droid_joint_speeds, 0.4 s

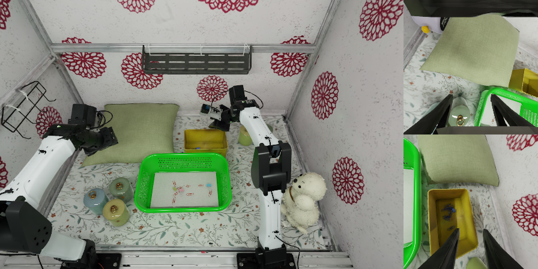R joints 10 125 117 -48 -32 -66, 520 -127 200, 40 59 -70, 91 -19 36, 40. L joints -3 86 80 -52 -1 -27, 375 289 227, 55 -1 -83, 35 -91 24, 69. Camera -143 -77 861, 67 0 -75, 0 -100 1

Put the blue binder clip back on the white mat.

[0.12, 0.76, 0.72, -0.38, 0.05, -0.02, 0.58, 0.00, 0.01, 0.01, 0.00, 0.00, 0.00, 0.25]
